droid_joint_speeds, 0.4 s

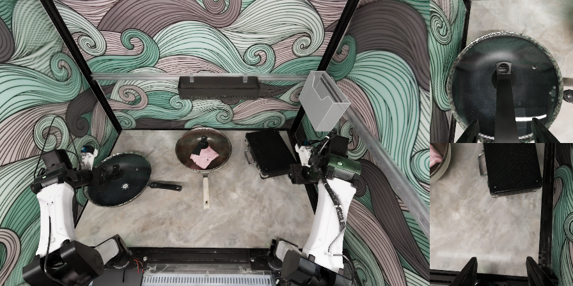R joints -24 67 86 -82 -13 -25, 229 -366 296, 49 4 -87, 7 -100 0, 54. L joints 32 63 63 -55 18 25, 262 409 232, 61 3 -79, 3 -100 -2, 55. Camera -128 -71 880, 65 1 -76, 1 -100 -1

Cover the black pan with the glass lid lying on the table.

[0.00, 0.00, 0.00, 0.00, 0.00, 0.00, 0.41, 0.00, 0.00, 0.01, 0.00, 0.00, 0.00, 0.41]
